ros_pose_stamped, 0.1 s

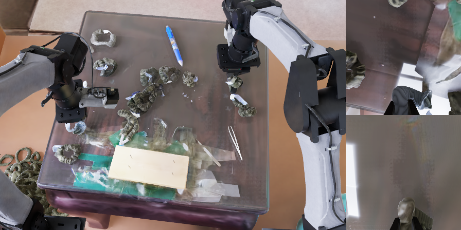R 440 -136 36, 4 7 -100, 14 -99 -6, 13. L 288 256 40, 3 0 -100, -97 -22 -3, 14. Camera -88 -7 843, 44 3 -90, 5 -100 0
right_pose: {position: {x: 0.4404, y: -0.1364, z: 0.0357}, orientation: {x: -0.997, y: -0.071, z: -0.020, w: 0.034}}
right_gripper: {position: 0.0134}
left_pose: {position: {x: 0.2879, y: 0.2557, z: 0.0401}, orientation: {x: -0.782, y: 0.623, z: -0.013, w: 0.010}}
left_gripper: {position: 0.0140}

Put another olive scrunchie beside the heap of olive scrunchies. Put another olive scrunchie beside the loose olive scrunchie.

right_pose: {position: {x: 0.4383, y: -0.1281, z: 0.0287}, orientation: {x: -0.996, y: -0.071, z: -0.016, w: 0.051}}
right_gripper: {position: 0.0254}
left_pose: {position: {x: 0.2889, y: 0.2575, z: 0.0318}, orientation: {x: -0.776, y: 0.630, z: -0.010, w: 0.007}}
left_gripper: {position: 0.0250}
